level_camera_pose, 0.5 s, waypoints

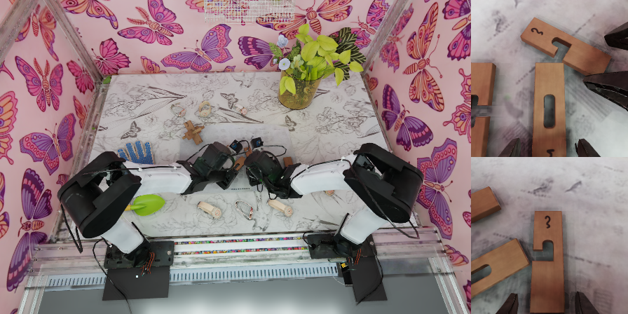R 77 799 408, -21 71 67, 95 0 31, 46. L -12 794 388, 43 77 48, 74 0 -67, 45. Camera 825, 1 88 48, 100 -1 0
R519700352479571567595500531046 L497699347543577548574500433045

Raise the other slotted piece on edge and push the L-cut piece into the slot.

R519701352480572566595499530045 L496701346542578547575500434046
